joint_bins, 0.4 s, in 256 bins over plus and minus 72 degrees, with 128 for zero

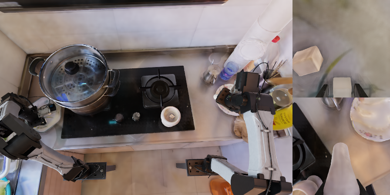R joints -9 75 77 -69 0 25, 285 -354 233, 39 -6 -92, -52 -83 -17, 34. L joints 45 118 82 -55 0 103, 266 573 24, -2 -1 -100, -85 -53 2, 35. Camera 28 5 924, 37 -2 -93, -3 -100 0

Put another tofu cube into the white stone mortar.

128 128 128 128 128 128 62 128 128 128 128 128 128 81
